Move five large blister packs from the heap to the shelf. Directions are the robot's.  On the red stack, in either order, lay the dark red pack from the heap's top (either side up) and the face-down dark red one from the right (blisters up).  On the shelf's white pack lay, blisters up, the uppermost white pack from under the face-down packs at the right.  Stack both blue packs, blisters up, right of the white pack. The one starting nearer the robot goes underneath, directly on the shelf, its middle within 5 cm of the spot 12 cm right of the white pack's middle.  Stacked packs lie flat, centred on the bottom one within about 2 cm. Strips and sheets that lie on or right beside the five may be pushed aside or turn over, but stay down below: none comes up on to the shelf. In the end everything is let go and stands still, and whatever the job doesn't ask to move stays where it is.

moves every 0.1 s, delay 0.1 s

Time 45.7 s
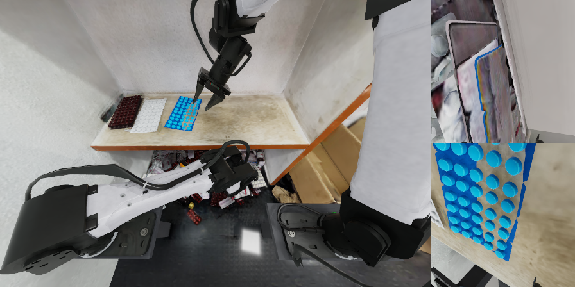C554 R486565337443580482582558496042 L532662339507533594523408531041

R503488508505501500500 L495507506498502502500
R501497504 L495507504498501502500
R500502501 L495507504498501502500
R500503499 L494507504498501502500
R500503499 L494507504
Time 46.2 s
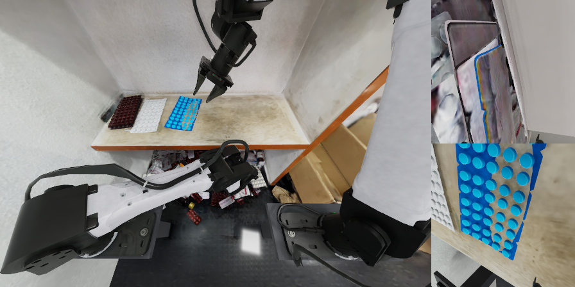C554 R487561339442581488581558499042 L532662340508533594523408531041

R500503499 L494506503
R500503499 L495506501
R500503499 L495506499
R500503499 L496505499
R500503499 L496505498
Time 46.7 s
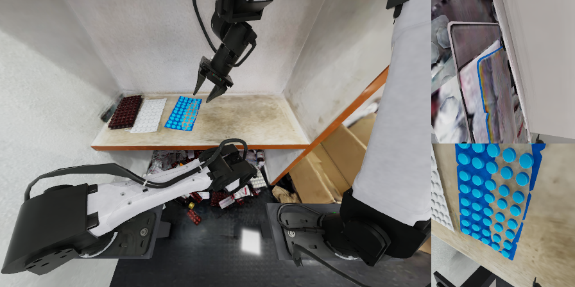C554 R487561339442581488581558499042 L532662341508534594524408531041

R500503499 L496505498
R500503499 L496505498
R500503499 L496504498
R500503499 L496504498
R500503499 L496504498
R500502499 L496504498
R500503499 L496504498
R500502499 L496504498
R500502499 L496504498
R500502499 L496504498
R500502499 L496504498
R500502499 L497504498
R500502499 L498501497
R500502499 L500498496500500501500
R500502499 L500497493
R500502499 L499496490501500502500
L501495491
L503495493
L504489493502498500500
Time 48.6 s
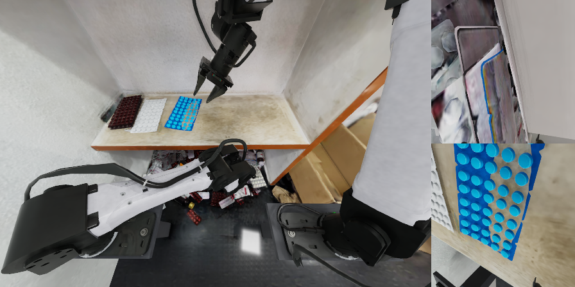C554 R487561339442581488581558499042 L531662341508534594523408531041

L505483492503497498500
L507478496504494497500
L512474501505491495500
L517473508505490494500
L521471513506489493500
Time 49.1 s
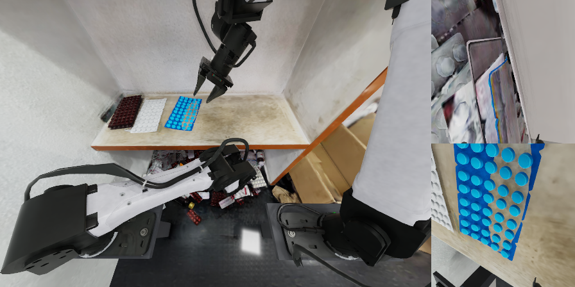C554 R487561339442581488581558499042 L528662340503534594525409532041

L525472517506490493500
L529473519506492492500
L529477517506495492500
L524481516505496493500
L518486512503498493500
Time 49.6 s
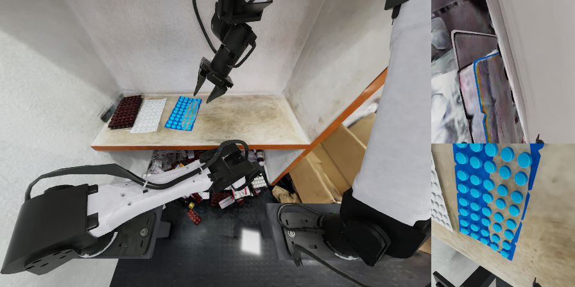C554 R488561339442581488582558499042 L532662343495535594526410535041

L517488511501499493500
L515492507498500493500
L516495504497501493500
L516494504498501493500
L515493504499501493500
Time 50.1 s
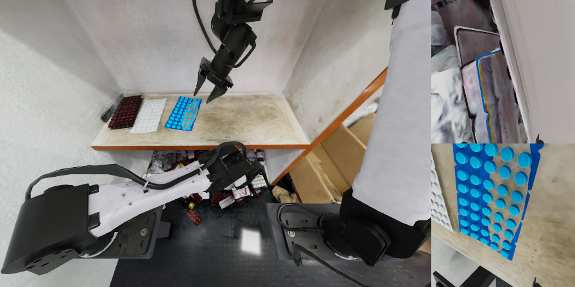C554 R488561339442581488582558499042 L533663345494536593525410536041

L515492503499502493500
L515493503499502493500
L513493497501502492500
L512493492502502490500
L510494486503503492500
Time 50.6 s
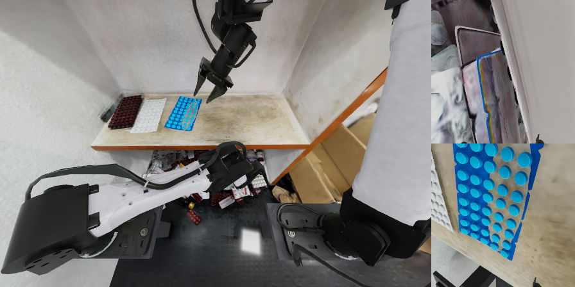C554 R488561339442581488581558499042 L533663345494536593523410536041

L509494481503503495500
L507494479502503498500
L509494478501503500500
L510493480501503500500
L510493484
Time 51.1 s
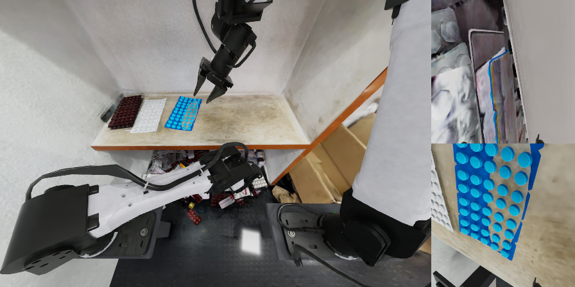C554 R488561339442581488581558499042 L532663341497533594519408533041

L510493485
L510493484500503499500
L510493483500504499500
L511493482500504499500
L511493485500503499500
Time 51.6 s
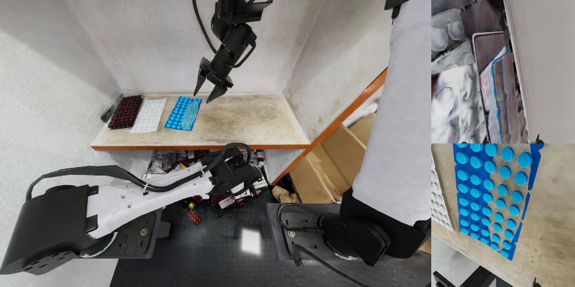C554 R488561339442581488581558499042 L531663338499533594519408533041

L512493489501503499500
L513492491501503499500
L512493491
L511494490
L511494490
L511494492
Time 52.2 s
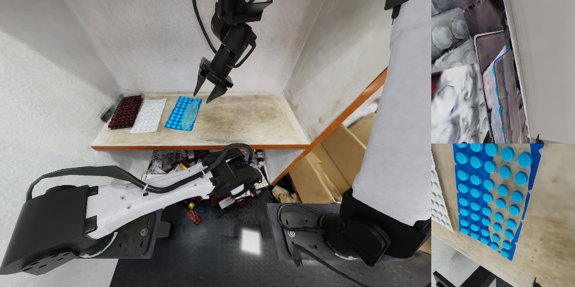C554 R488561339442581488581558499042 L531663336499533594520408533041

L510494497
L508494500
L506494502
L506494503
L506494503
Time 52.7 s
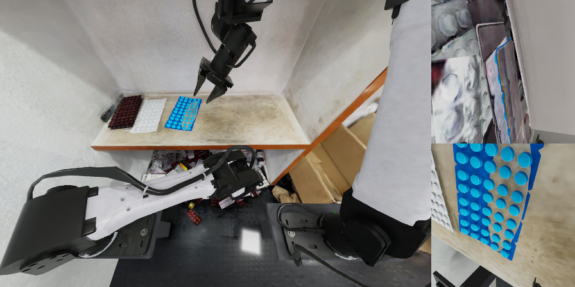C554 R488561339442581488581558499042 L532663334501533594521408532041

L505494503
L505494503
L504495503
L502496503
L502496503
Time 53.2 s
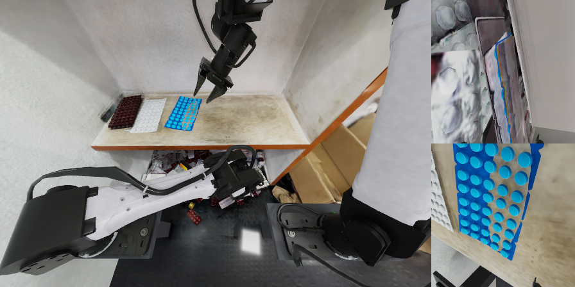C554 R488561339442581488581558499042 L533663334502534594522408533041

L502496503
L502496503
L502496502
L502496502
L502496502
L501496502
L501497502
L501497502
L501497502
L500498501
L499498501
L499498501
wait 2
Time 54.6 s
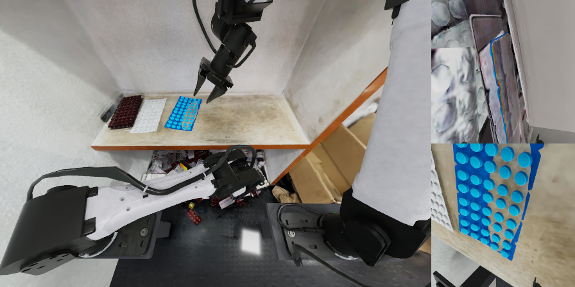C554 R488561339442581488581558499042 L534662334502534594521408533041

hold
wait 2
L496495502502498501500
L492490503504497502500
L486490505505495500500
L480495505505494499500
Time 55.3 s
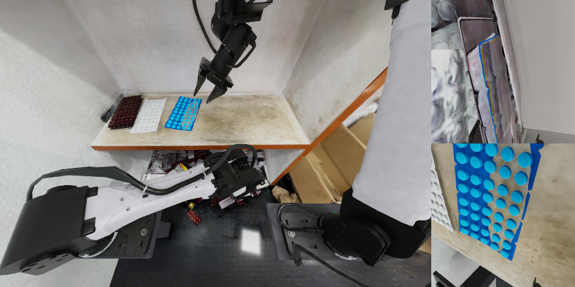C554 R488561339442581488581558499042 L534659335501531595519407530041

L477503504503494499500
L475508504501495500500
L474512504500495501500
L476514502499497502500
L478516501498498502500
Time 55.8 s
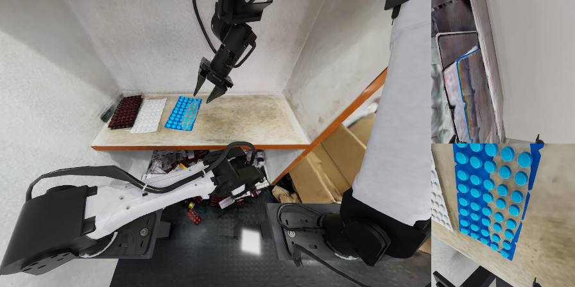C554 R488561339442581488581558499042 L532656338497525597513404525041

L477519500497498503500
L476522501497498504500
L476523501496499504500
L478524499496499504500
L480524497496500504500
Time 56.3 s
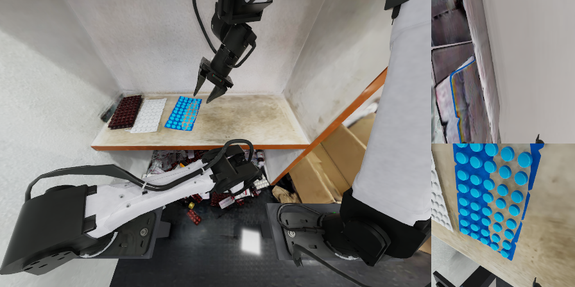C554 R488561339442581488581558499042 L530655340495525597512404525041

L482524495496501504500
L482524494496501504500
L482524494496501504500
L482524494496501504500
L484521495497501503500
L491512497
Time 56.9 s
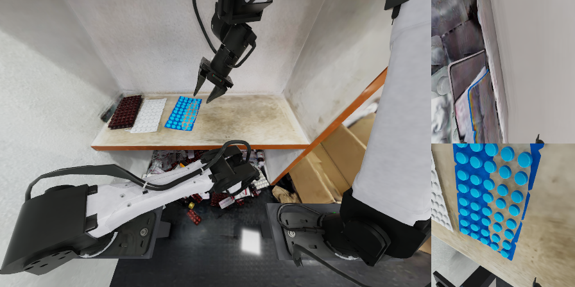C554 R488561339442581488581558499042 L526659340494527596514405527041

L499503499
L502500500
hold
hold
hold
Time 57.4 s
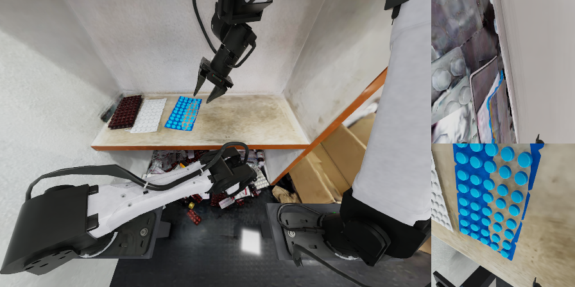C554 R488561339442581488581558499042 L525661339495528596515405528041

hold
L499501502499500500500
L499502505498500500500
L500502507
L500502509498499500500
L500501509500497501500
L500500508501496501500
